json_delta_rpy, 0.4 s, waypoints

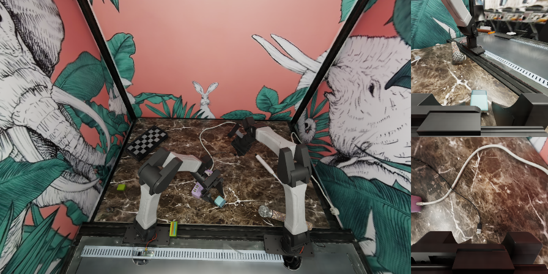R 446 -131 49, 21 37 -91, 87 -49 0, 38. L 176 -1 19, -56 -73 -39, -79 61 0, 64. Camera -134 48 852, 65 4 -76, 7 -100 1

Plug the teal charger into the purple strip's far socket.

{"right": {"rotation": {"roll": 0.0, "pitch": 0.0, "yaw": -0.1}, "grip": 0.50}, "left": {"position": {"x": -5.0, "y": -2.5, "z": -0.4}, "rotation": {"roll": -0.3, "pitch": 0.7, "yaw": -0.4}}}
